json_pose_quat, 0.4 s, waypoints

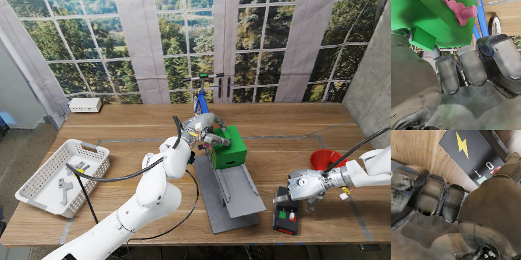R 458 -275 78, 20 -6 -98, -25 -97 0, 93, tips -52 -114 238, -50 -225 238, -11 -149 138, 9 -149 135, 27 -154 126. L 567 -32 280, 20 -61 -77, 96 29 2, 34, tips -55 145 233, -54 189 233, -27 152 133, -6 155 129, 17 164 122. Camera 30 38 850, 70 4 -71, 5 -100 0
{"right": {"position": [0.458, -0.275, 0.078], "rotation": [0.016, 0.986, -0.126, 0.105], "gripper": 0.093, "thumb": [-0.052, -0.114, 0.238], "index": [-0.050, -0.225, 0.238], "middle": [-0.011, -0.149, 0.138], "ring": [0.009, -0.149, 0.135], "little": [0.027, -0.154, 0.126]}, "left": {"position": [0.567, -0.032, 0.280], "rotation": [0.278, 0.562, 0.754, -0.197], "gripper": 0.034, "thumb": [-0.055, 0.145, 0.233], "index": [-0.054, 0.189, 0.233], "middle": [-0.027, 0.152, 0.133], "ring": [-0.006, 0.155, 0.129], "little": [0.017, 0.164, 0.122]}}

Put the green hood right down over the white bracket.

{"right": {"position": [0.458, -0.276, 0.063], "gripper": 0.095, "thumb": [-0.051, -0.114, 0.238], "index": [-0.049, -0.224, 0.238]}, "left": {"position": [0.568, -0.032, 0.280], "rotation": [0.277, 0.562, 0.753, -0.199], "gripper": 0.000}}
